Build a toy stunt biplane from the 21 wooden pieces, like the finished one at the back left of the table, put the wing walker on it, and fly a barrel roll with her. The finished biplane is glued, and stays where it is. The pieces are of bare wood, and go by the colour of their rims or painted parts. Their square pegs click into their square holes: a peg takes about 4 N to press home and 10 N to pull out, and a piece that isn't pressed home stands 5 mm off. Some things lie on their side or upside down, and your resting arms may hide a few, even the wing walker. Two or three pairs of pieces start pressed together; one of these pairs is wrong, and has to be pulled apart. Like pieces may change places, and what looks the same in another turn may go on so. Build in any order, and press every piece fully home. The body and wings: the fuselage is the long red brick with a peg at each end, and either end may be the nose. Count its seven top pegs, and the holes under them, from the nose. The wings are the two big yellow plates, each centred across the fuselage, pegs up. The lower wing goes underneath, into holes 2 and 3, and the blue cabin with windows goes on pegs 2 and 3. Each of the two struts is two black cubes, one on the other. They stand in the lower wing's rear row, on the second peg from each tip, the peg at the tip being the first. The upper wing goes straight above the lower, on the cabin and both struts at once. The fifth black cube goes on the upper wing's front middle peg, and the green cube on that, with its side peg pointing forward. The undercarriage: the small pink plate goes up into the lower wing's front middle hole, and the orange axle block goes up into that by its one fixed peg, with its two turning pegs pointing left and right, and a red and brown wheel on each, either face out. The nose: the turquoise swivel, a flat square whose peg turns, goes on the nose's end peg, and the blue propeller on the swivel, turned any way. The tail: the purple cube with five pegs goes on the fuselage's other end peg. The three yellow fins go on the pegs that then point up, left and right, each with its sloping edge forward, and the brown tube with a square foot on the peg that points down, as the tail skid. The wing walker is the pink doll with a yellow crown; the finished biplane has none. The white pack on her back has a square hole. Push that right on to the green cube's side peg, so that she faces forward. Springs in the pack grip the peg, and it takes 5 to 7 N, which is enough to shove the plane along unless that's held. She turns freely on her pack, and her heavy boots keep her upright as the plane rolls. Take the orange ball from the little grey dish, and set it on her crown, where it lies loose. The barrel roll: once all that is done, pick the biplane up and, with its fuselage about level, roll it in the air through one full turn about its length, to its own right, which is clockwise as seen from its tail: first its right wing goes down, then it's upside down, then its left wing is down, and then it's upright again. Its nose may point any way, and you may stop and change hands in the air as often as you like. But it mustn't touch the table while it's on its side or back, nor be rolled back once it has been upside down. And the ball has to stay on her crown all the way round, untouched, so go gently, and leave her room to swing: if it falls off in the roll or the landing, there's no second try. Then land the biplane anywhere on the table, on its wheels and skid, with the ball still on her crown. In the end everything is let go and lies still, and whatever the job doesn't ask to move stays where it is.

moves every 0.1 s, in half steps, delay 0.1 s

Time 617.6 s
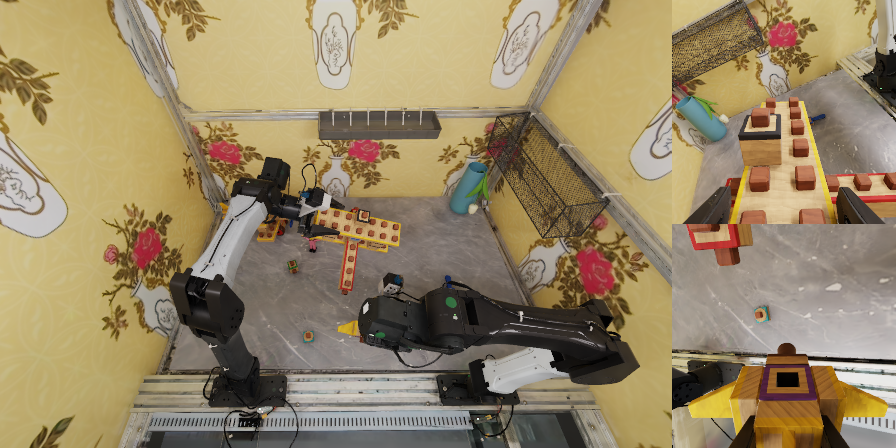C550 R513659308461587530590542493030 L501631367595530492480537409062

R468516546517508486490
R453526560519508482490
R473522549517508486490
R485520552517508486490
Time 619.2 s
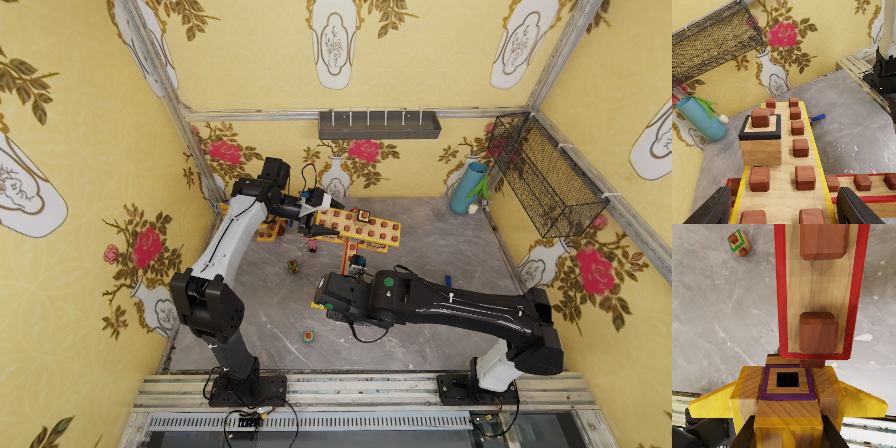C550 R499664326470586541593535494030 L501631367595530492480537409062

R519500508504502492490
R519502505504502492490
R519504505504502492490
R519504505504504492490
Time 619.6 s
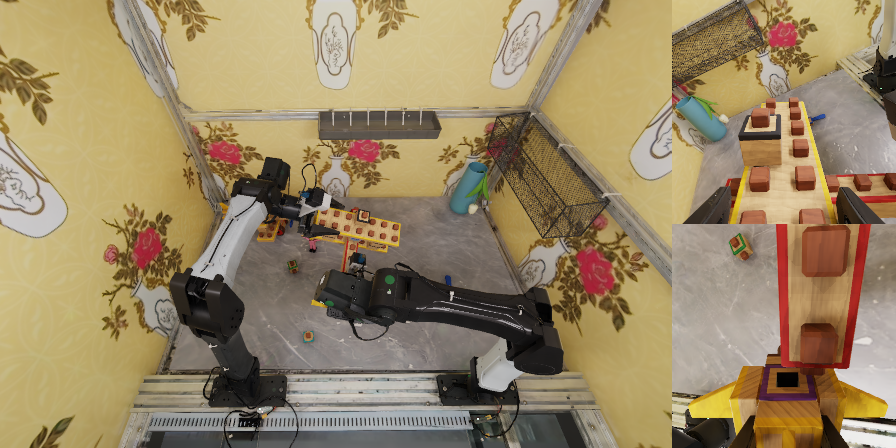C550 R499664327470586542593535495030 L501631367595530492480537409062

R519506505504504492490
R519506505504504492490
R517504502502502493490
R513504500
R508504501
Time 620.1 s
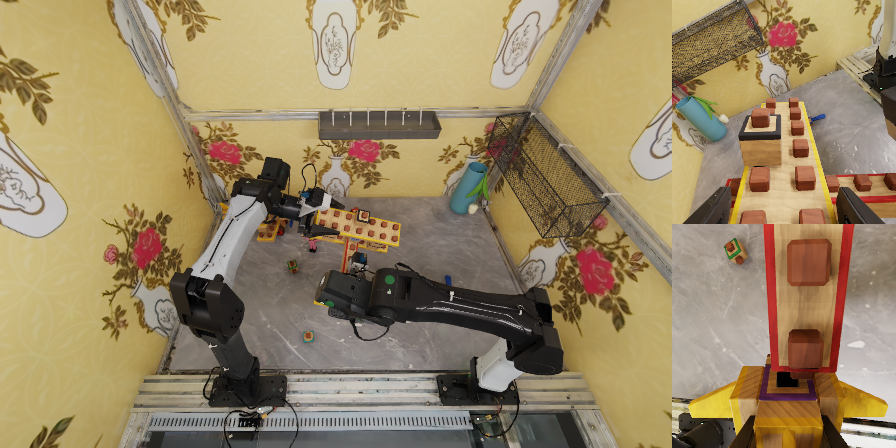C550 R501664327473586543594533494030 L501631367595530492480537409062

R506502501
hold
hold
hold
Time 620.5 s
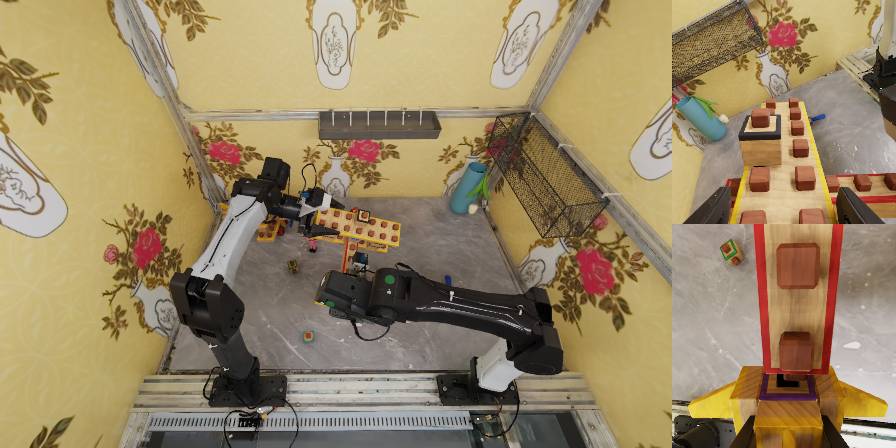C550 R501664328474586543595532494030 L501631367595530492480537409062

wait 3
R503498498497500500490
R506498498496498498490
R506496501
R503494500
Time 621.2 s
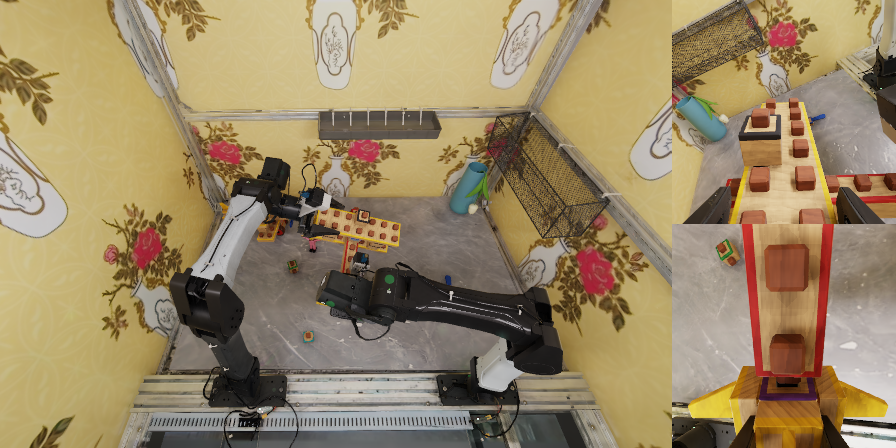C550 R502665328476587543595530493030 L501631367595530492480537409062

R499494498
R495492497
R495492497497496505490
R495492497497498505490
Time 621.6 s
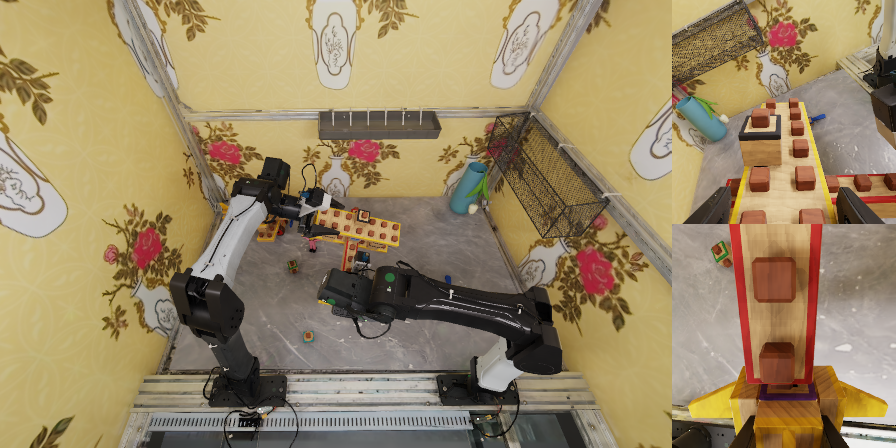C550 R503665329476587543595529493030 L501631367595530492480537409062

R493492495497498505490
R493492495
R493494498
R493494498
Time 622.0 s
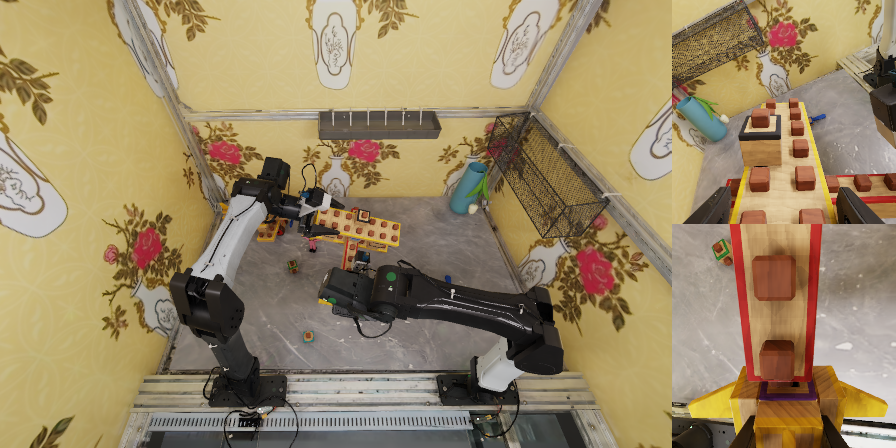C550 R503665328475587542595530494030 L501631367595530492480538409062

R494494499
R496492501
R497494502
R498494504
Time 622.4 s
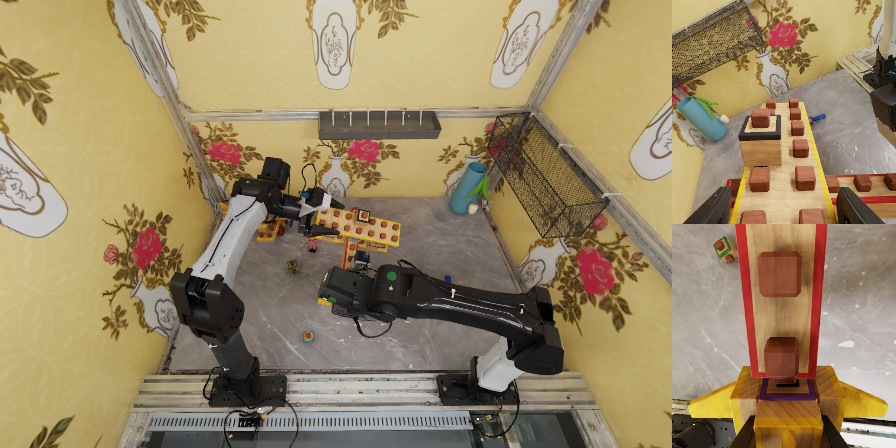C550 R503664328474587541595531494030 L501631367595530492480538409062

R499496506
R499498506
R501500504
R502498506
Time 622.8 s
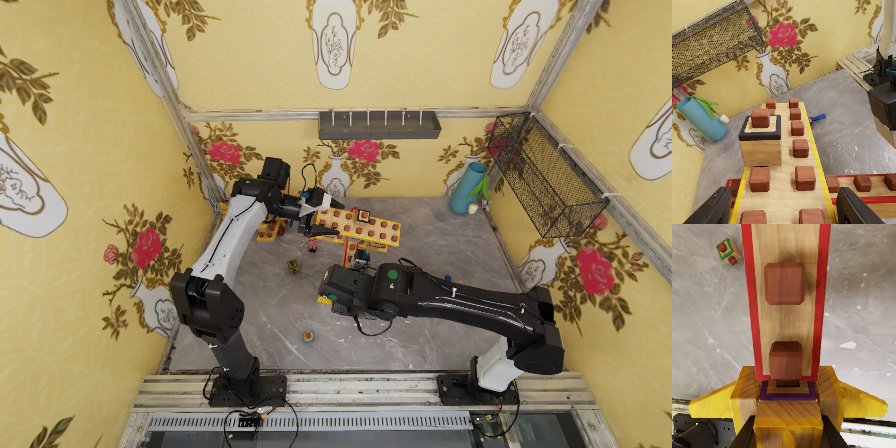C550 R502664329474587541595531494030 L501631367595530492480538409062

R501500504
R501500504
R501500504
R501500504
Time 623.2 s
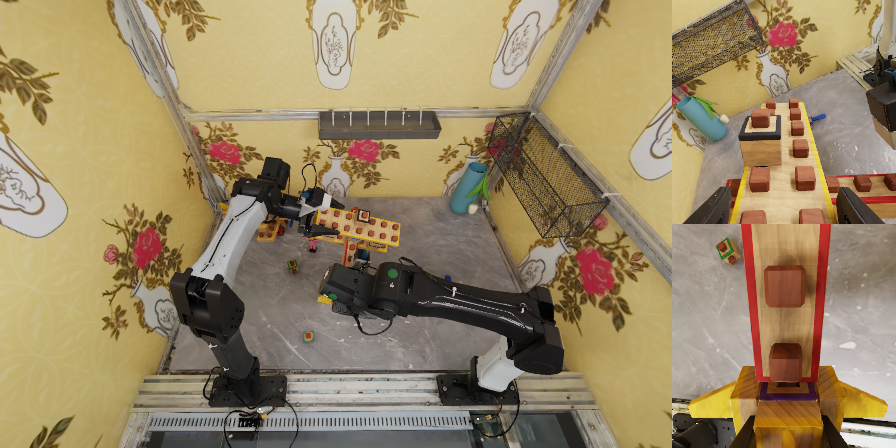C550 R502664329474587541595531494030 L501631367595530492480538409062

R501500504
R501500504
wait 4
R498502497
R495504491
R494506487
R496506488
R497506492
R499504496
R499504498
R499504498
R500504500
hold
R499504498
R499502498
R498502501
hold
R500502503
R499500506
R499500506
R499500506
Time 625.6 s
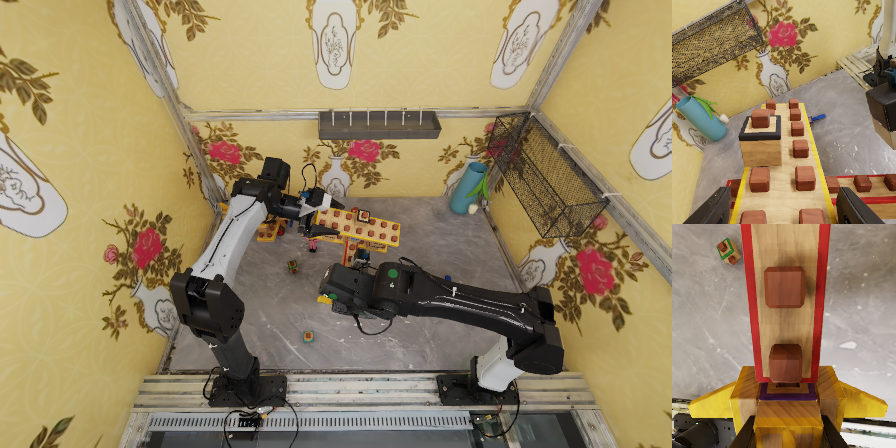C550 R502664329474587541595531494030 L501631367595530492480537409062

R498500504
hold
hold
hold
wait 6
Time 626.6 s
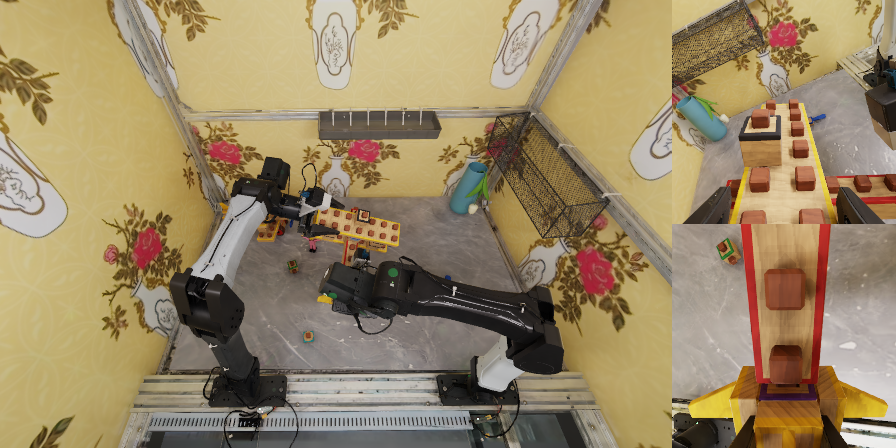C550 R502663329474588541595531494030 L501631367595530492480537409062

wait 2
R502490519507504499490 L500506490490500500490
R504480535513508500490 L502510480480502503490
R507470551518510504490 L503516472470502504490
R510462561522514505490 L503518465462502504490
R517448576532518508490 L503524449447502507490
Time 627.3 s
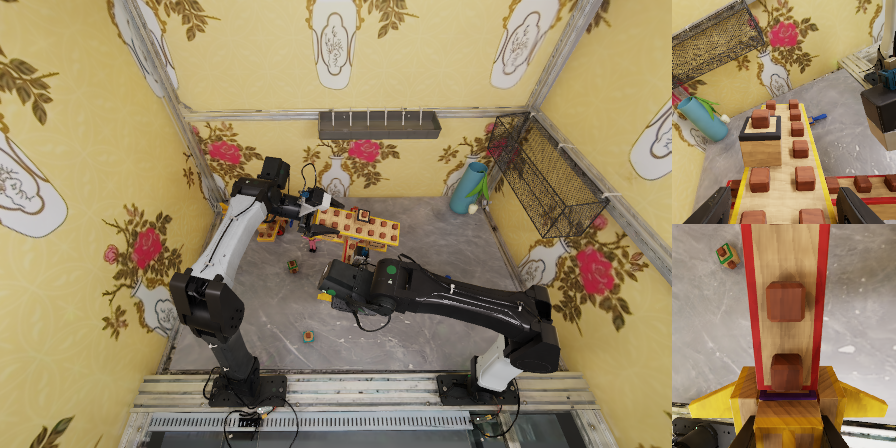C550 R503663331475588541595530493030 L501630367595530492481538410062

R521434591540526509490 L504530433432504511490
R520438586540524509490 L502530435432504511490
R520442584539526507490 L502528435432504511490
R514456563529520508490 L502522450448502508490
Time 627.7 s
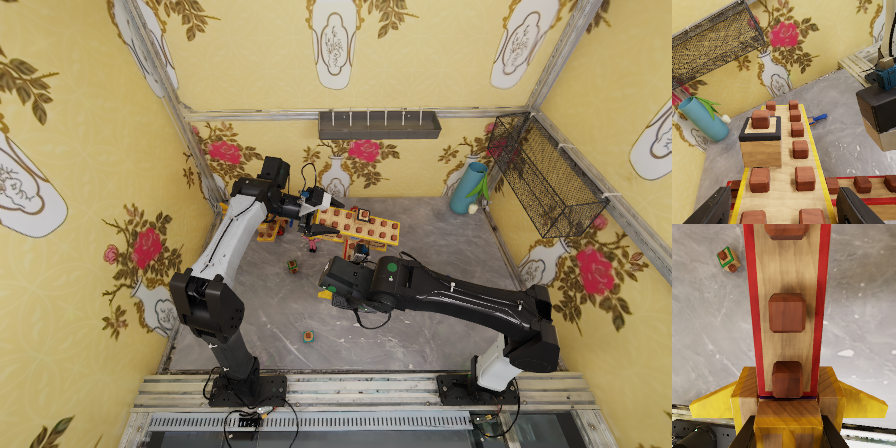C550 R503663332475587542595530494030 L501630367595530492481538410062

R510470545522514505490 L500516464461502505490
R507482528512508503490 L500510477474500503490
R504492515507504502490 L499506486484500502490
R503496510506504501490 L498506491488500501490
R503502500500500500490 L499502498496500501490
R501506492497498500490 L498498504502500499490
R500510487494496499490 L498496507504500499490
R499512480492496499490 L499496508507498499490
R500516474489494499490 L499494511512500499490
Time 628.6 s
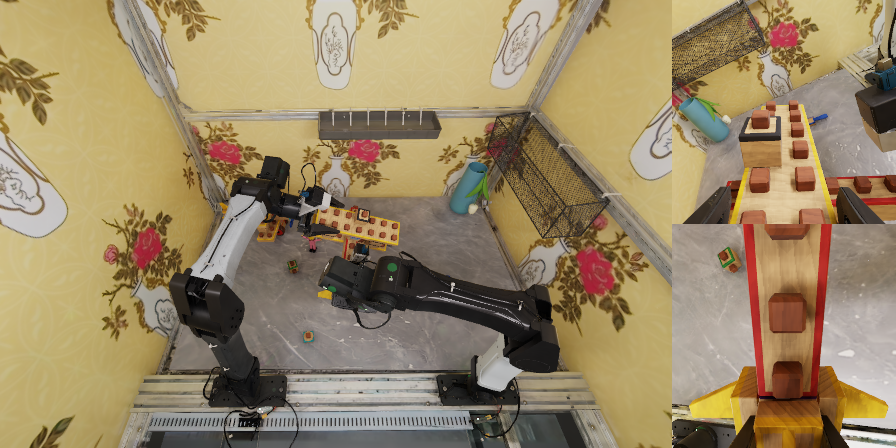C550 R503662332475587542595530494030 L501630367595530492480539410062

R499518470488492497490 L500492516514498499490
R498522466485492497490 L499490518519498498490
R499524463482490496490 L501490520520498497490
R500520464483490498490 L501492520519498498490
R498518466483492498490 L501494520519498498490
R499518463485492497490 L499494518519498498490
R499518463485492497490 L499494518519498498490
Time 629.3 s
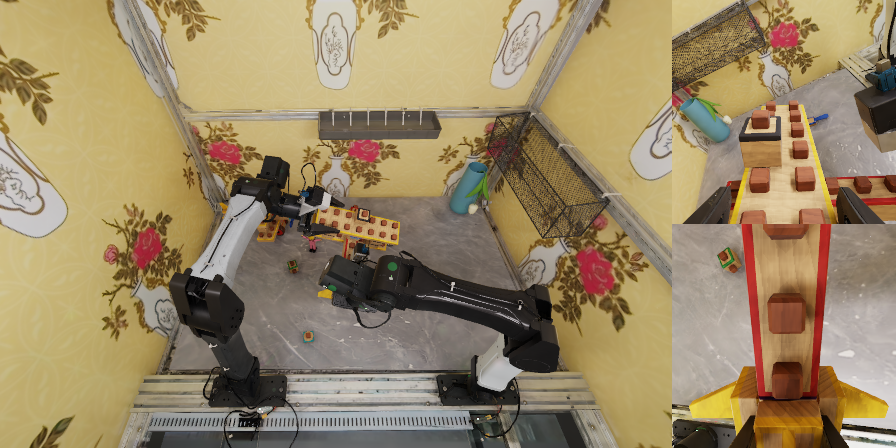C550 R503662332475587542595530494030 L501630367595530492481539410062

R499518463485492497490 L499494518519498498490
R499518463485492497490 L499494518519498498490
R499518463485492497490 L499494518517498499490
R498518466485492497490 L499494518519500498490
R500518467485492497490 L498492517519500498490
R500516467486492498490 L500492516517500499490
R500516467486492498490 L500494516517500499490
R499516470488492497490 L500494516517500499490
R500516472488492497490 L500494516517500499490
R499514473488494497490 L500492516516500498490
R499514473489494499490 L500494516516500498490
R499514473489494499490 L500494516517500499490
R497514474489494499490 L500494516517500499490
R497514474489494499490 L500492516517500499490
R497514474489494499490 L500492516517500499490
R497514474489494499490 L500492516517500499490
R497514474489494499490 L501492517517500499490
R497514474489494499490 L501492517517498499490
R499514476489492499490 L501492517517498499490
R499514476489492499490 L501492517517500499490
R500508487494496499517 L499496508509500498490
R500500500500500500517 L500498500500500500490
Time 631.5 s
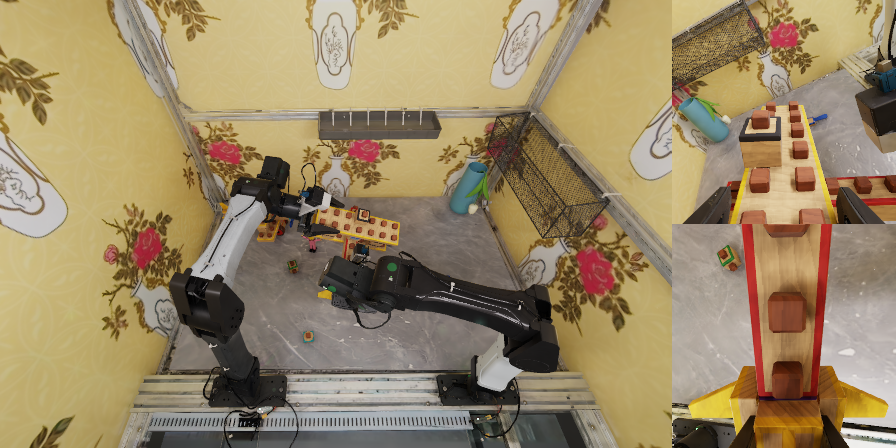C550 R503663332475587541595530494031 L501630367595530492480539410062

R502500499500500500516
R505494526508508501500 L499504488486500501490
R514474537514514502500 L497508492472500500490
R520454538517516502500 L493508508469498499490
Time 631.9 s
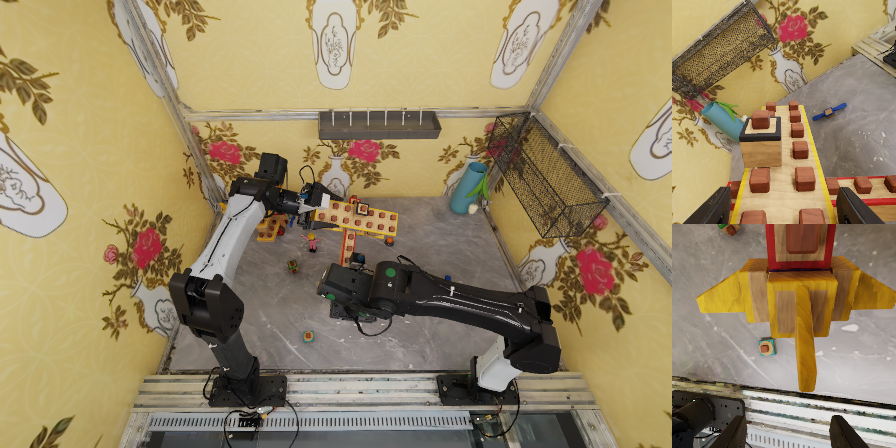C550 R501664324473591531596529498046 L501629372595530498482552417062

R518446532518510501500 L486512531468494498490
R512444528518502501500 L481512543468492495490
R500482536518488496517 L475512545468492495490
R488514546518476494517 L475508545468492492490
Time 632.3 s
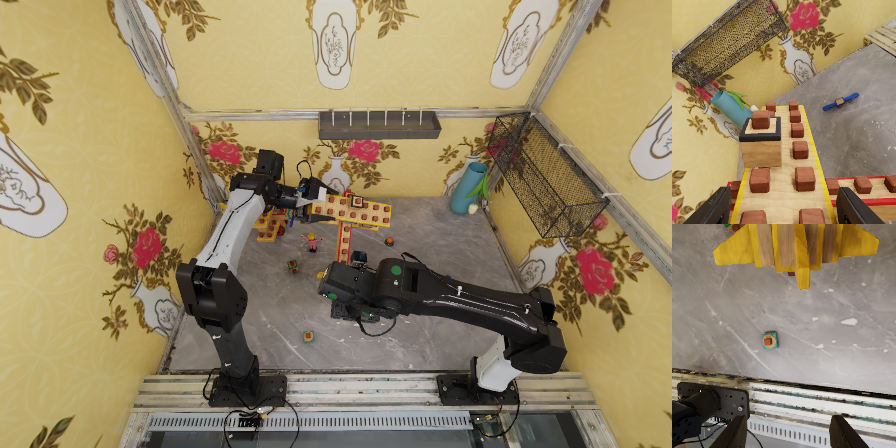C550 R502659322471591530595530500054 L497632383595530504487552416062

R474536551518466494509 L473506544470492491490
R464548554520462497500 L473508540470494488490
R456550560521458501500 L473508540470494488490
R453546563524456504500 L473508540470496485490
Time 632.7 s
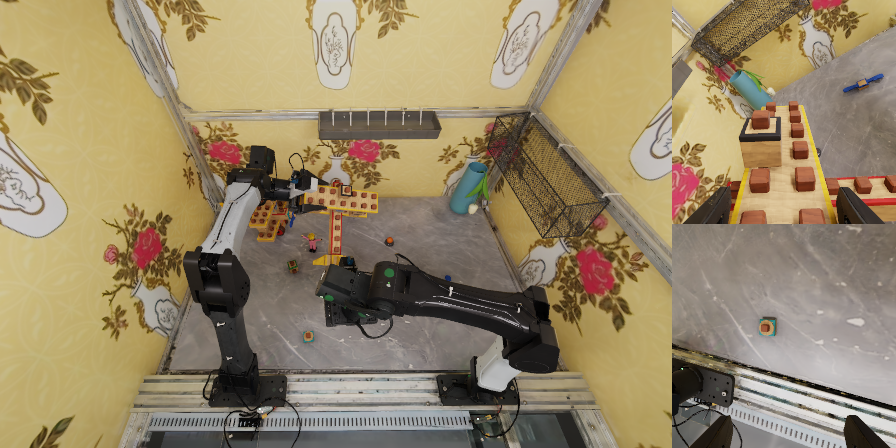C550 R499667321469593522594526522063 L490636397595530512493554416062

R453542563525456509500 L470508536469496484490
R453542563526456510500 L469508532469496484490
R454542562527456512500 L473506524471498482490
R454540562528456513500 L477502516471500482490
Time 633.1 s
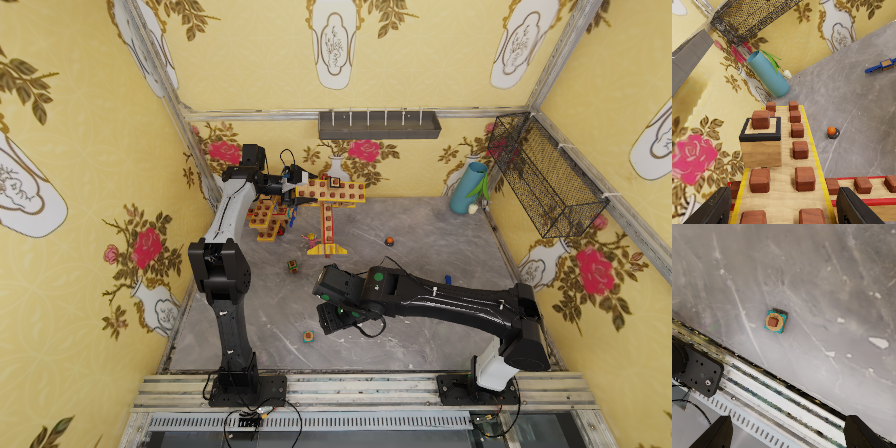C550 R494677321463592514585527545063 L482640409594529519500555417062

R457540562530456515500 L484498505472502481490
R460538562531456516500 L490494497472504481490
R464538561532456518500 L495494491470506481490
R466536560533456520500 L500492487470506481490
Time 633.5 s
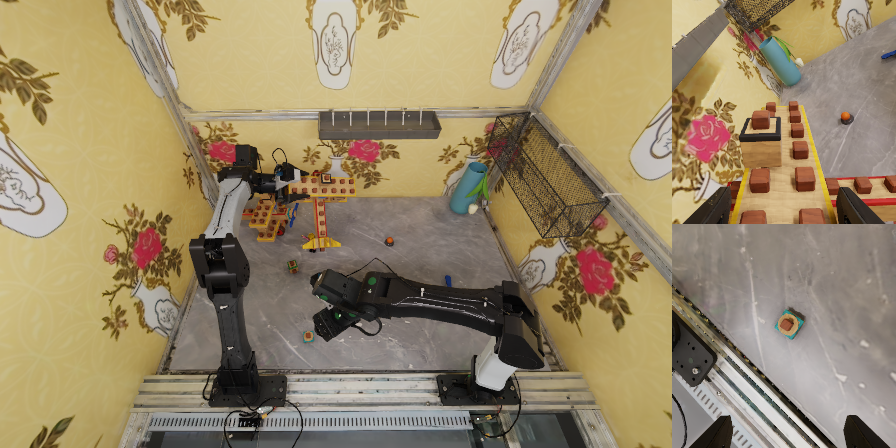C550 R490685321457590506569529567063 L477643415593527523504557418062

R469534560535458521500 L505490478468508482490
R469534560535458521500 L512492467466508483490
R472532561536460523500 L517488464466508483490
R473532559537460524500 L519488460466508483490
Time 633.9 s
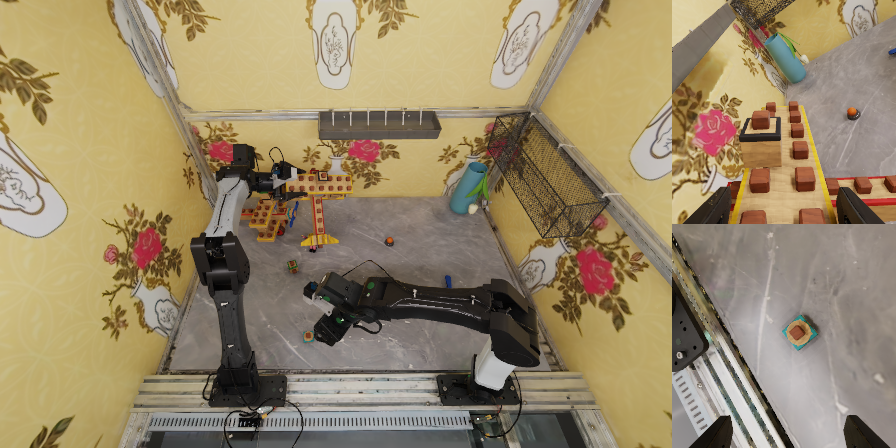C550 R488692321451587500551529581063 L475644417593527524505557418062

R477530559538460526500 L519488460466510483490
R479528557538460526500 L519488460466510483490
R481526556540462527500 L517490461468508485490
R482524555541462529500 L515490468473506488490
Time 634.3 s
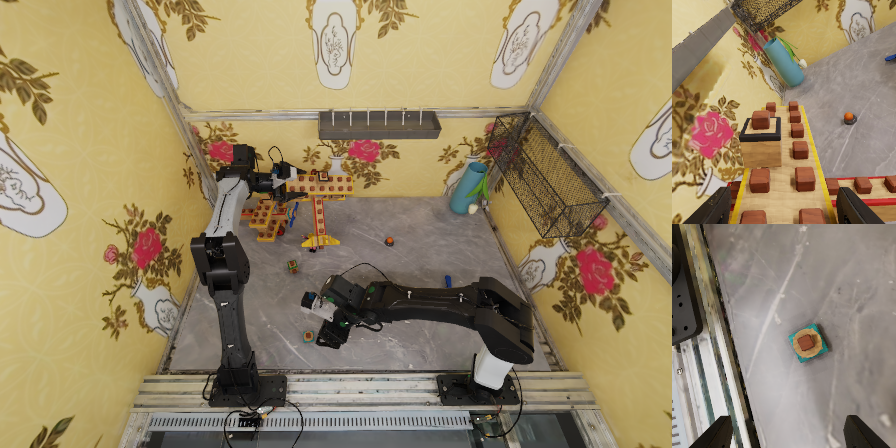C550 R486700321444582492524525594063 L476643416595524521506552415062

R487524551541464529500 L509492475480504491490
R487522551542464531500 L507496479485504494490
R488522550545464531500 L506498485490502497490
R490520549544468529500 L504500489494502499490
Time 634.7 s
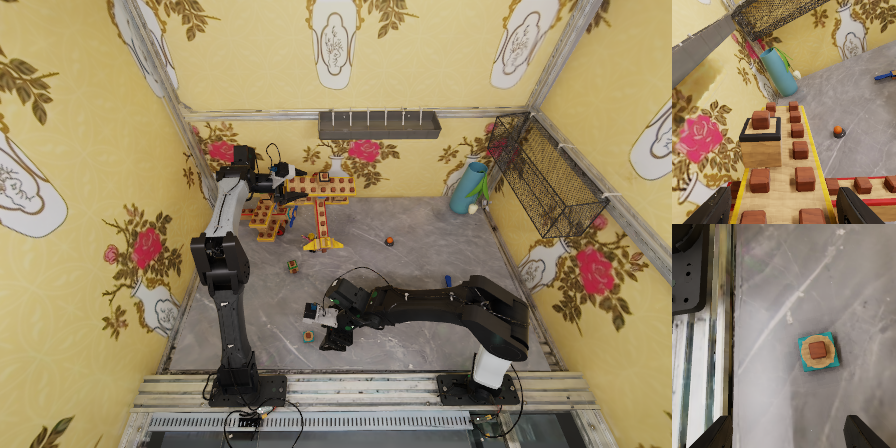C550 R487706320438577486500518598063 L476642414596522518506545411062

R490510551538478526500 L502498493
R481504553532490521500 L501498494
R477500554526500517500 L500496497
R477502554521506514500 L500496500
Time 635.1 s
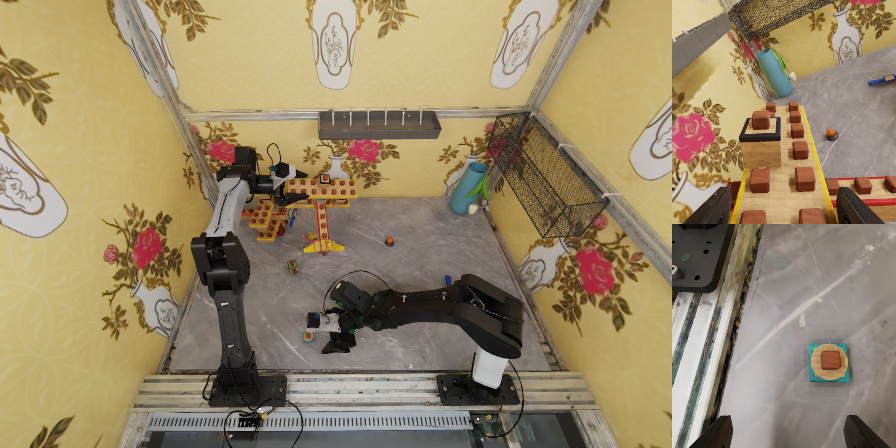C550 R486709319434573483485509598063 L477643413596522517506542410062

R478504553519508511500 L500494500
R478504553517510509500 L500494500
R477502551517510509500 L500494500
R477496551519510511500 L500496500
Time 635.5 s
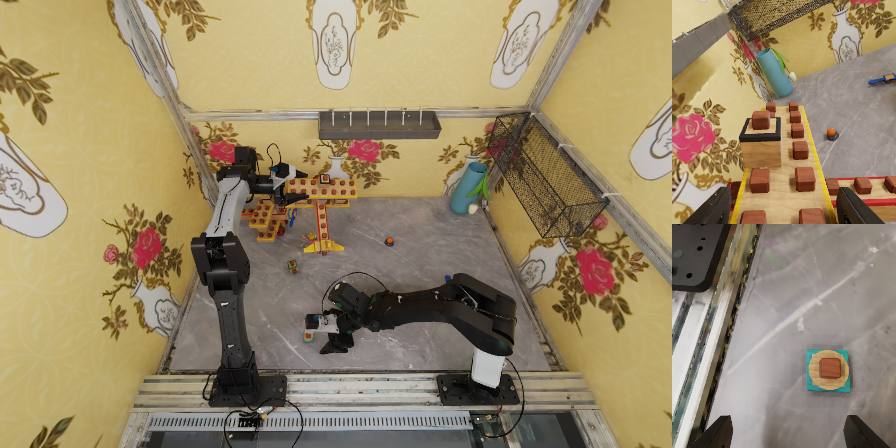C550 R485712319434573482484509598063 L477643413596522517506543410062

R478488553519512511500 L500496500
R481484556519512511500 L500496500
R482484558519512511500 L500496500
R483484556519512511500 L500496500
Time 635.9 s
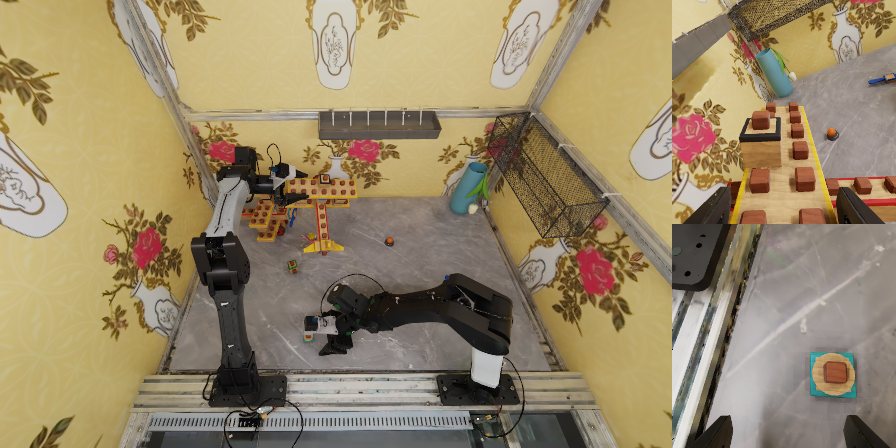C550 R484712319434573482483509598063 L477643413596522517506543410062

R483484556519512511500 L500496500
R487488551516512508500 L500496500
R491492543514510504500 L500496500
R496498531510508503500 L500496500
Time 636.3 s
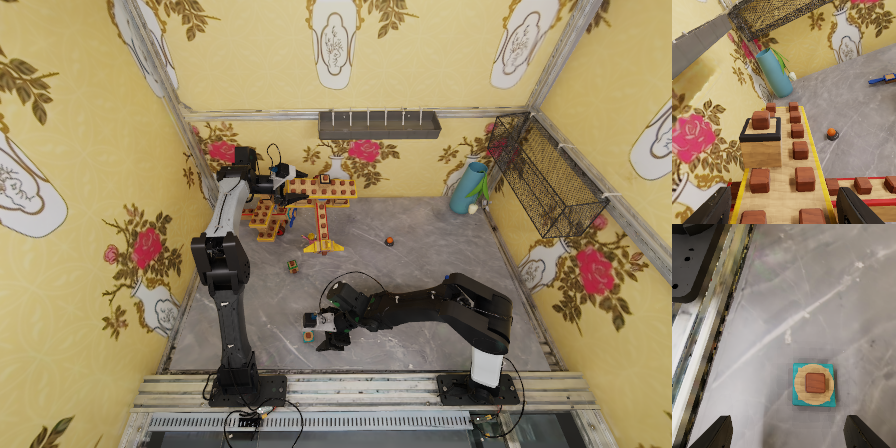C550 R482710323430571487485504599063 L477643413596522517506543410062

R501502514506504501500 L500496500
R502502503 L500496500
R504504499
R505504496
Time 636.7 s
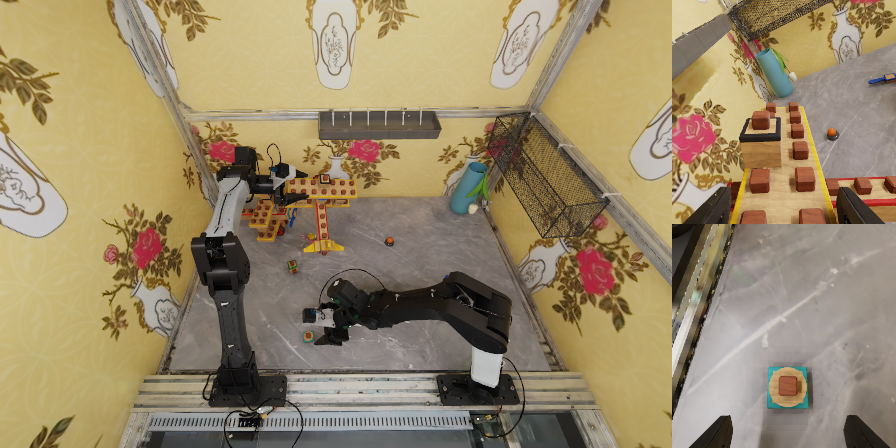C550 R481710326429570492488499599063 L477643413596522517506544410062

R505504496
R505504496
R505504496
R505504496
R505504496
R505504496
R505504496
R505504496
R502502496
hold
